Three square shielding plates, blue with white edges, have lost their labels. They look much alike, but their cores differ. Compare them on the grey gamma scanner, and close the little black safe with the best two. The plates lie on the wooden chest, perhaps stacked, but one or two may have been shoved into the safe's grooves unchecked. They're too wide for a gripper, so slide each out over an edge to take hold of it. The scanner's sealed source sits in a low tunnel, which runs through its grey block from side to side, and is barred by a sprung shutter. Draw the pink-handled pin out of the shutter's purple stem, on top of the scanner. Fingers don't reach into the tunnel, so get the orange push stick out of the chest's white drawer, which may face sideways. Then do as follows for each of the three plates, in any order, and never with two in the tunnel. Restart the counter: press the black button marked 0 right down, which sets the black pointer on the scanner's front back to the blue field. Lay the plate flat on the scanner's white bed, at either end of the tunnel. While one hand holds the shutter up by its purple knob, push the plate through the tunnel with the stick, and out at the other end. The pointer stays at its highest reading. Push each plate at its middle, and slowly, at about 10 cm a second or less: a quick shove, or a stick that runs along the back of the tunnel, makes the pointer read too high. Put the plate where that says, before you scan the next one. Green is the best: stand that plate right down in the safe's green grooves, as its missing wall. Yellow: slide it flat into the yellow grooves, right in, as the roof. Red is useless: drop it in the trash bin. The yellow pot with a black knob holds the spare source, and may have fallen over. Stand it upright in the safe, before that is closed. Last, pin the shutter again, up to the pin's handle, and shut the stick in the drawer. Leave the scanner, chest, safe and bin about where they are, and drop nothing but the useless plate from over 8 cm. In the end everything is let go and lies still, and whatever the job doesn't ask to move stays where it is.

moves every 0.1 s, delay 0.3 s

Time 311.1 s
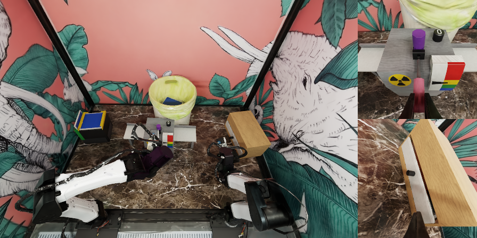C550 R582702367547538579575435487000 L478669354503551586600501496014

L506502504
L506502504
L507502504
L506502504
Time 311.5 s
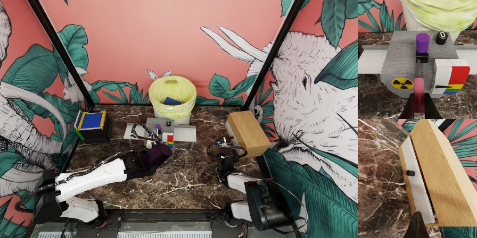C550 R582702367547538579575435487000 L478669355502551586600502497014

L506502504
L506502504
L506502504
L506501504
L505501504
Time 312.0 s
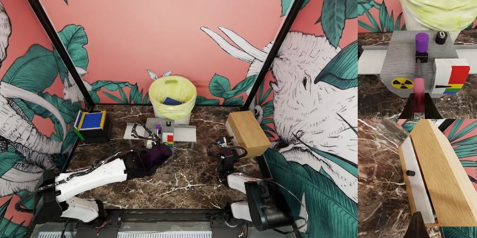C550 R582702367547538579575435487000 L478669355502551586600503496014

L505501504
L505501503
L505501503
L506501501
L506501500
L506501500
L506501500
L506501501
L506501500
L506501500
L506501500
L506501500
L506501500
L506501499
L507501497500500498490
L509501494
L509500491
L506500490
L502500493
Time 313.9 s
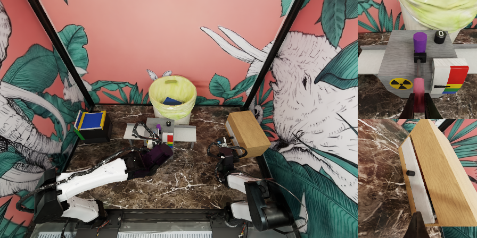C550 R582702367547538579575435487000 L479669356502551586600502496014

L497502496
L494502500
L492502502
L493502501
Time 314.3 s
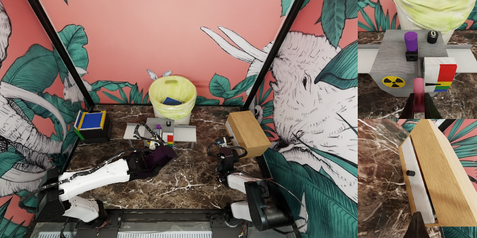C550 R582702367547538579575435487000 L482668354505551586600499495014

L492502503
L492502504
L493503503
L494503502
L494503502
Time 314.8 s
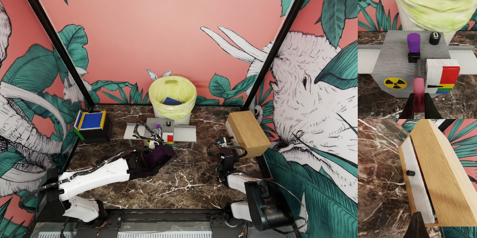C550 R582702367547538579575435487000 L481668355504551586600500496014

L494503502
L494503502
L494503502
L494503502
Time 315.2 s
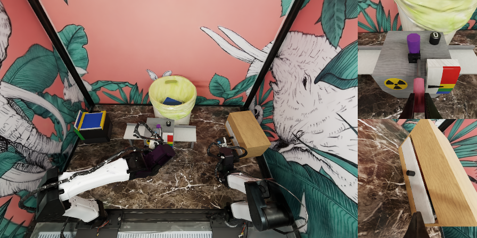C550 R582702367547538579575435487000 L481668355504551586600501495014

L494503502
L494503502
L493503501
L493503499
L492503496
L491503492
L491503489
L491503487
L491503489
L491504490
L490504492
L491504495
L493504497
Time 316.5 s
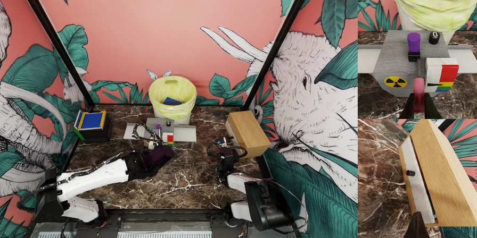C550 R582702367547538579575435487000 L481668354505550586600499495014

L494504500
L495504501
L496504500
L496504500
L497504499
L497504499
L497504499
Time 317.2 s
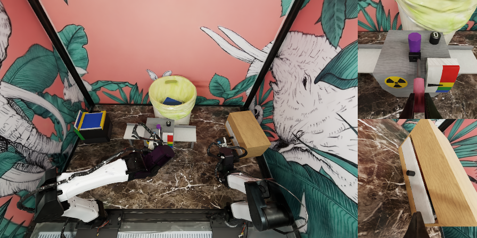C550 R582702367547538579575435487000 L481668354504551586600499496014

L496503499
L496503499
L496503499
L497503499
L497503499
L497503499
L497503499
L497503499
L498501499
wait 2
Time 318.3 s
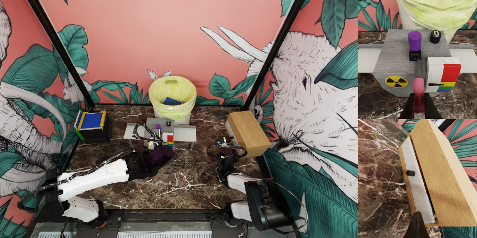C550 R582702367547538579575435487000 L480669354503551586600501495014

hold
hold
hold
L500499501
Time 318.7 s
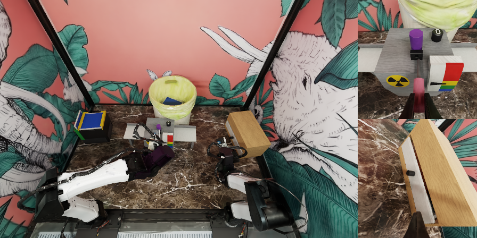C550 R582702367547538579575435487000 L480669354503551586600502496014

L501499501
L500498503
L500498504
L500498506
L501497507
L503497508501501498490
L504497509501502497490
L504498511500502497490
L503499512
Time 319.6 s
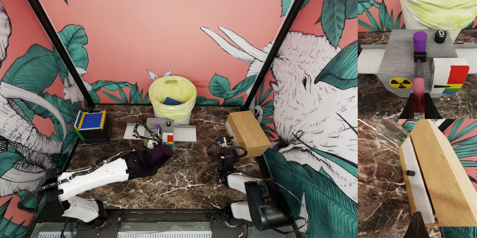C550 R582702367547538579575435487000 L479669356501551586600503497014

L503499510
L503499510
L503499511
L504499512
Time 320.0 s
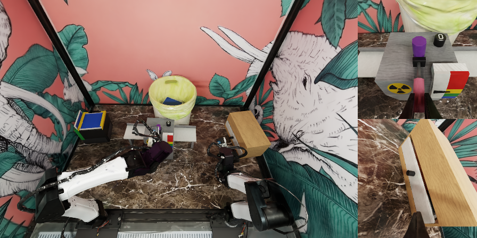C550 R582702367547538579575435487000 L479669358504551586600501495014

L504499513
L503499513
L503498512
L503498512
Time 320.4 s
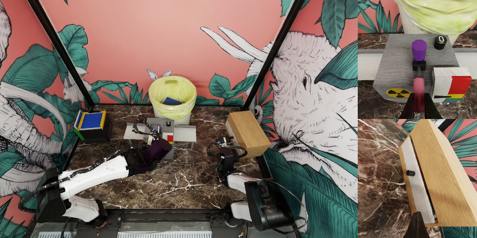C550 R582702367547538579575435487000 L479669360504551586600501495014

L503499513
L503499512
L503499510
L502499507
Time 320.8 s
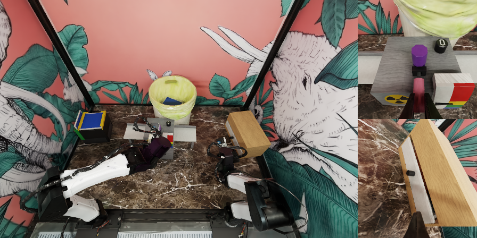C550 R582702367547538579575435487000 L479669363504551586600501495014

L502499505
L502499505
L502499505
L502499505
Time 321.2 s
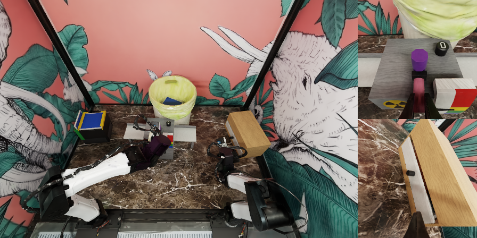C550 R582702367547538579575435487000 L479669364504551586600501495014

L502499504
L502499503
L502499503
L502499502501499499517
L501499501501499499517
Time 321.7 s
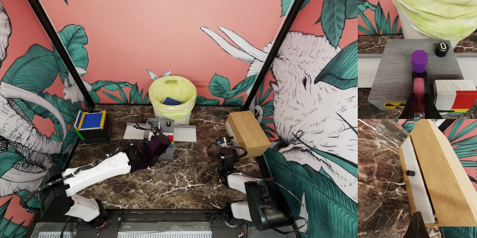C550 R582702367547538579575435487000 L479669364504551586600501495014

L501499501501499499515
L502497498
L501497496
L499498495500500500500
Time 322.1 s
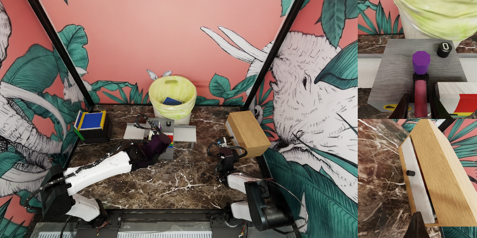C550 R582702367547538579575435487000 L479670366502552586600502496030

L497495491
L494491486499499501500
L491482478
L489473472
L485468465
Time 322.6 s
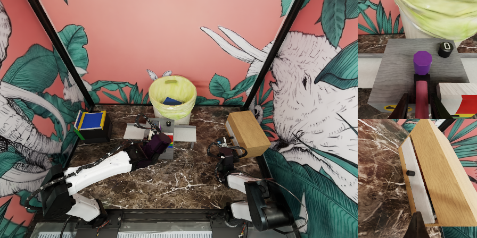C550 R582702367547538579575435487000 L478670365501553585600504497030

L482470463502499498500
L481476465
L485486475
L487489479501499499500
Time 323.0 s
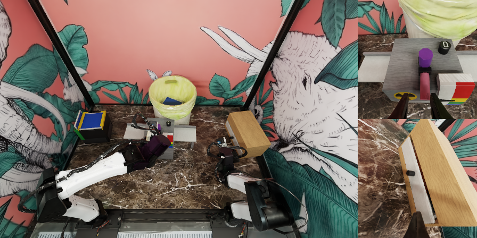C550 R582702367547538579575435487000 L475662357502552585600503496030

L488490480
L489488479
L489489480
L490490483
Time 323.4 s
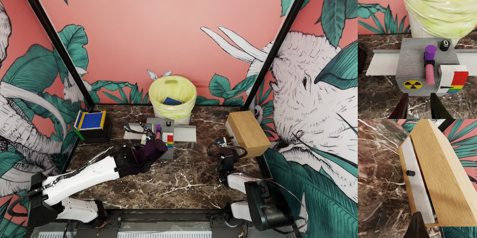C550 R582702367547538579575435487000 L473660353502552585600503497030

L491490484501500498500
L491489485
L491488485502500498500
L492489486502500498500
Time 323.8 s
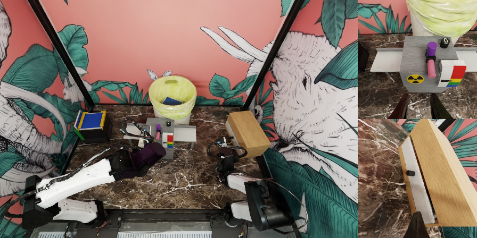C550 R582702367547538579575435487000 L472658349502552585600503496030

L493491488
L494493491
L494493492
L495493492
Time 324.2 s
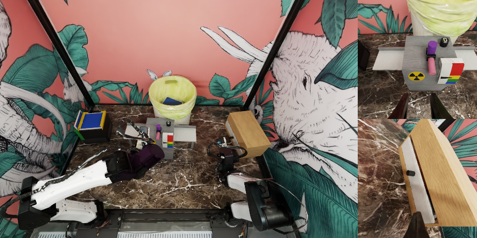C550 R582702367547538579575435487000 L471657347503552585600502496030

L495493492
L496494494
L497497497
hold
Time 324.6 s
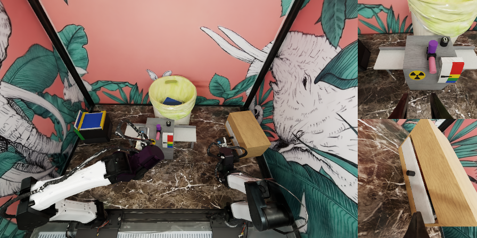C550 R582702367547538579575435487000 L470656346503552586600501496030

hold
hold
hold
hold
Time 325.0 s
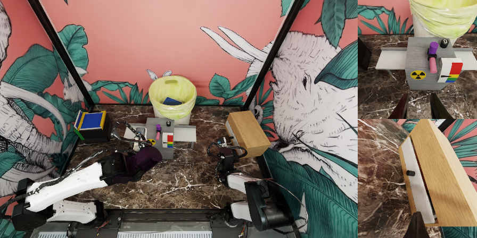C550 R582702367547538579575435487000 L469655345503551586600500496030

hold
hold
hold
hold
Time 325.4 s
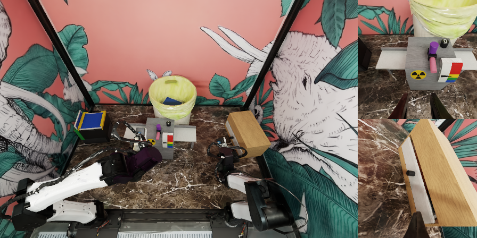C550 R582702367547538579575435487000 L469655345503551586600500496030

hold
hold
hold
hold
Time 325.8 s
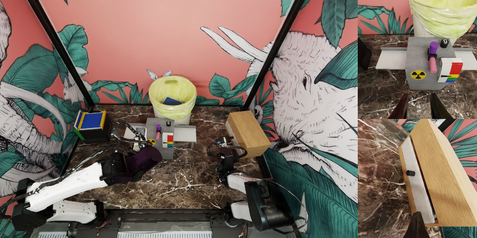C550 R582702367547538579575435487000 L469655345503551586600500496030

hold
hold
hold
hold
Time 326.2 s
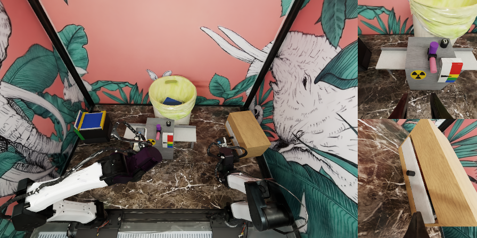C550 R582702367547538579575435487000 L469655345503551586600500496030

done
